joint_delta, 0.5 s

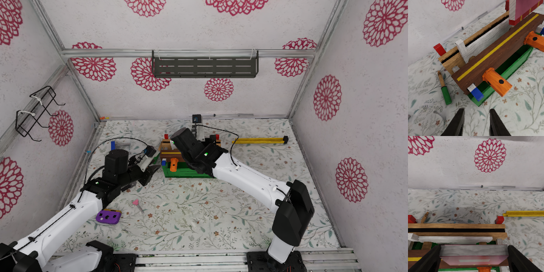R joints 50 99 90 -36 45 31, 377 -37 274, 87 -6 -49, -4 -100 6, 79. L joints -20 65 41 -10 15 20, 316 142 190, 67 -52 -54, -68 -71 -16, 31. Camera -117 -51 881, 64 0 -77, -1 -100 -1

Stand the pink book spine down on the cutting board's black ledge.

R518550465679553447458 L500500500499500500501
